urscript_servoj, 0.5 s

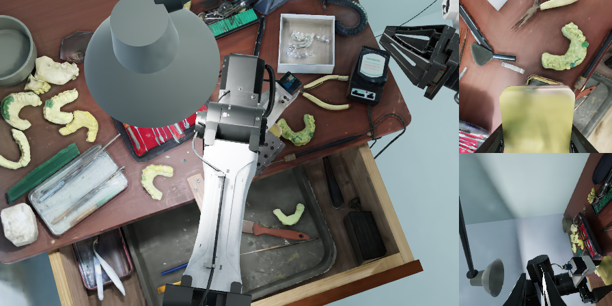R joints -17 98 59 35 -60 93, 467 -217 262, 73 69 -2, -9 7 -99, 20. L joints -27 132 118 -62 7 35, 444 -12 71, 16 -20 -97, -88 -46 -4, 64. Camera 189 109 1065, 24 -8 -97, -32 -95 0
servoj([-0.2919, 1.7068, 1.0328, 0.6190, -1.0432, 1.6297]) # right
rq_move(201) # right
servoj([-0.4644, 2.3075, 2.0579, -1.0858, 0.1145, 0.6142]) # left
rq_move(83) # left

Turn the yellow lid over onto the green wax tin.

servoj([-0.2910, 1.7120, 1.0192, 0.6146, -1.0248, 1.6350]) # right
rq_move(200) # right
servoj([-0.4644, 2.3075, 2.0607, -1.0868, 0.1145, 0.6144]) # left
rq_move(95) # left
